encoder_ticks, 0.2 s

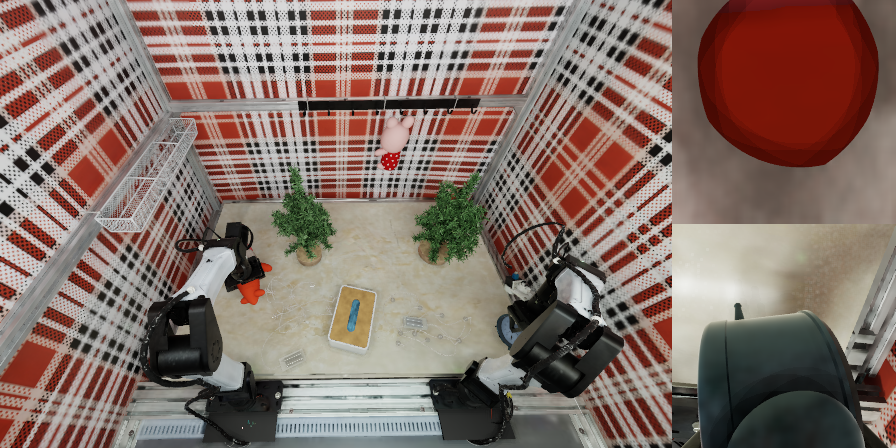R joints -44 85 64 -75 7 -52, 146 -475 115, -14 -2 -99, 14 -99 0, 62. L joints 4 89 64 -54 -5 -22, 305 337 102, 19 9 -98, 44 -90 0, 64. Camera -121 55 879, 65 0 -76, -1 -100 0
1542,3010,2774,1199,2123,1456,62,2090,3055,2771,1434,1997,1801,64

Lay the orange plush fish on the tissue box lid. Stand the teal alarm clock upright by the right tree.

1591,3030,2819,1169,2101,1617,57,2034,2884,2631,1436,2025,1854,59
